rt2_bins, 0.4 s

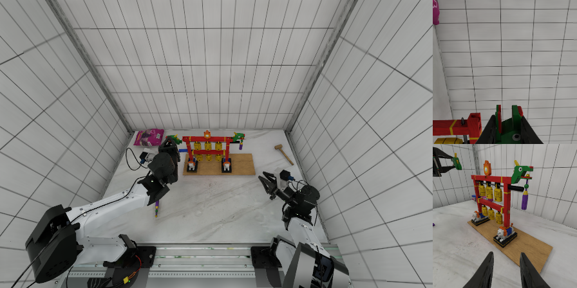R 277 -265 184, 74 67 -4, 67 -74 -1, 30. L 390 143 302, 98 18 2, -2 0 100, 28. Camera -47 -62 794, 64 1 -77, 0 -100 -1

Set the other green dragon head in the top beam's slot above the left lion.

0 128 128 128 128 128 128 172 149 128 132 130 129 132 216
